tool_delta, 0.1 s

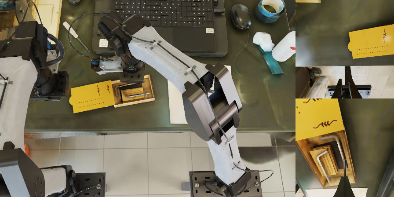R -24 775 327, 0 100 0, 1 0 100, 2. L -232 719 243, 0 100 -1, 100 0 2, 12. Camera 823, 3 95 31, 100 -3 0

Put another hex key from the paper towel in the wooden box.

R504495507500498494498 L500500500500500500499
